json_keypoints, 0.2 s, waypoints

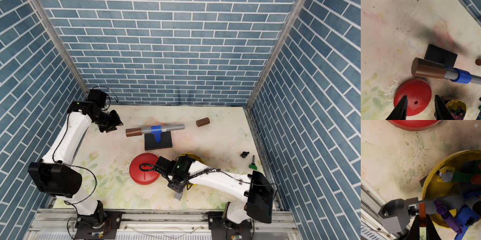R 141 -66 126, 19 1 -98, 87 -47 16, 8. L 379 245 237, 36 -22 -91, 44 -82 37, 35. Camera -108 -59 899, 63 -1 -78, 0 -100 2
{"right": {"points": [118.5, -67.7, 244.3, 129.1, -59.5, 124.3, 153.0, -72.6, 128.7]}, "left": {"points": [336.4, 270.4, 346.4, 391.4, 222.0, 247.5, 367.4, 267.2, 227.3]}}

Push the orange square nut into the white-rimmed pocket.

{"right": {"points": [118.1, -68.6, 239.7, 115.7, -70.3, 119.3, 134.3, -77.6, 120.7]}, "left": {"points": [337.6, 271.0, 346.9, 391.6, 221.4, 247.8, 367.3, 267.8, 227.3]}}
